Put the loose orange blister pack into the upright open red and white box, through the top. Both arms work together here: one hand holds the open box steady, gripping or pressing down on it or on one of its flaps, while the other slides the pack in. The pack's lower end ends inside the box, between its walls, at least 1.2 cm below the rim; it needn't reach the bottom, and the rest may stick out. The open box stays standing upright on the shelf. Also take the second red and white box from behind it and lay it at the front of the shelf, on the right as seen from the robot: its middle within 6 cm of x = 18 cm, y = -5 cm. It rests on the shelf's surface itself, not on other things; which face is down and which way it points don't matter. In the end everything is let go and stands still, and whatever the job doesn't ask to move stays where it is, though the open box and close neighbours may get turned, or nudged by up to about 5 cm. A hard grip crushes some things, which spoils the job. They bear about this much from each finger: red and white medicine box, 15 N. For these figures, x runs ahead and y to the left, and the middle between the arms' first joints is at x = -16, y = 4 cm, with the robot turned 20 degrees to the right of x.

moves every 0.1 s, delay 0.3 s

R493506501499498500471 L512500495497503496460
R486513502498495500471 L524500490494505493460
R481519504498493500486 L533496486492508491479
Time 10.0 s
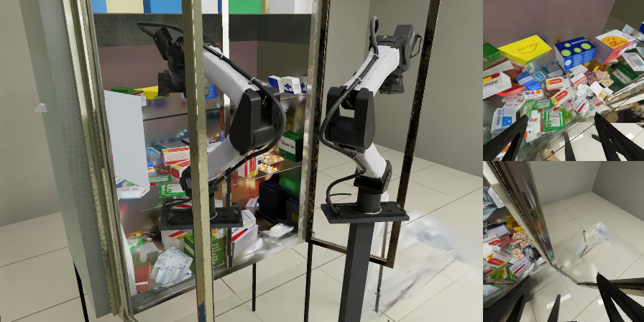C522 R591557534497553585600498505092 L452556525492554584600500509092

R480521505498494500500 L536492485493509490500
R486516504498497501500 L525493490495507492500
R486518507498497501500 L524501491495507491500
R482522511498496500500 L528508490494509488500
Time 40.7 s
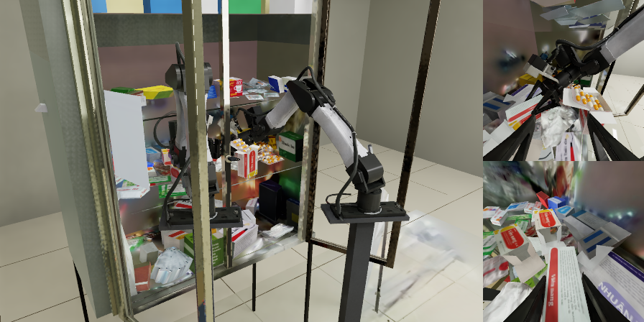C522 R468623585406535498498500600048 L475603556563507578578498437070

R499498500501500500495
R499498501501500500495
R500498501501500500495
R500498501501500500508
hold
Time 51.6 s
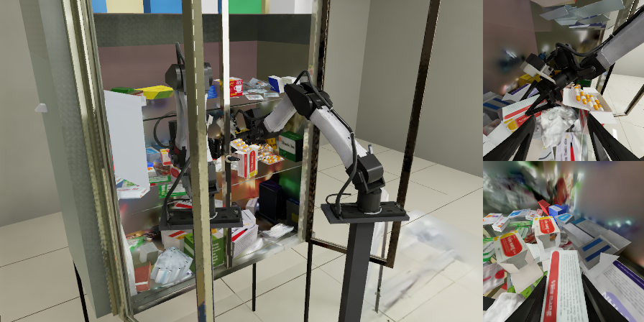C522 R465621586404528497497500600047 L475603556563507578578498437070

R502490499
R500491501
R500491502
R499491502
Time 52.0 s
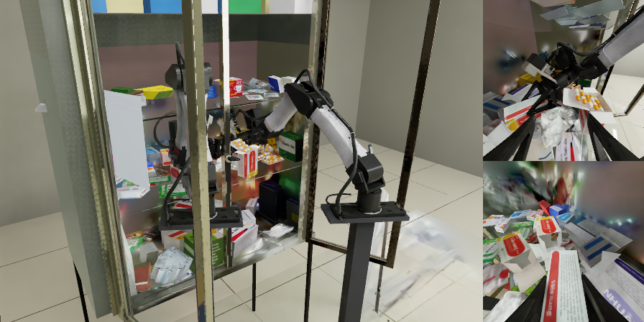C522 R465621585404528497497502600047 L475603556563507578578498437070

R500492502
R499492502
R499492502
R499493502
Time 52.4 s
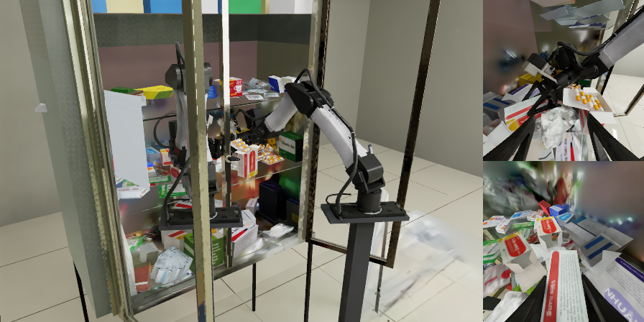C522 R466621584404528497498504600047 L475603556563507578578498437070

R499493502
R499495502
R500497502
R500498502
R500499502
R500499501
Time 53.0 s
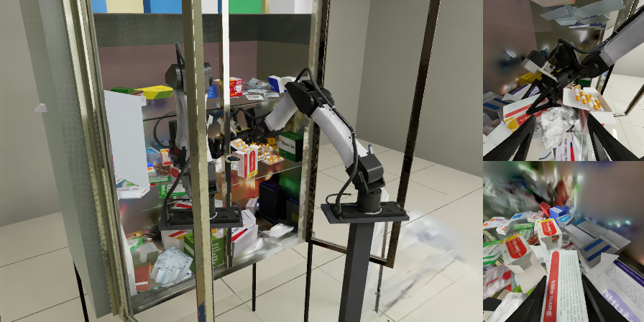C522 R465619584404528497497503600047 L475603556563507578578498437070

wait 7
R500495501500500502500
R501491501500500504500
R502489500499500505500
R504491498497499505500
R505493495495499504500
R506495494494498504500
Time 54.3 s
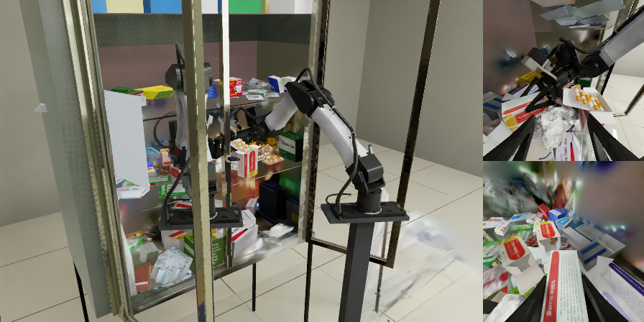C522 R465617586403525499498499600047 L475603556563507578578498437070

R505495494494498504500
R505494494494498504500
R506493495493499504500
R507493496493500503500
